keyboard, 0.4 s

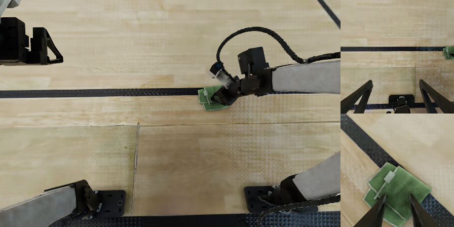R 192 528 357, -38 86 35, 70 2 72, 48. L -277 239 250, 0 88 47, 100 -2 2, 93. Camera 551, 1 89 46, 100 -1 0

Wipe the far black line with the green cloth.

R> d74 w31 i5 q4 j7
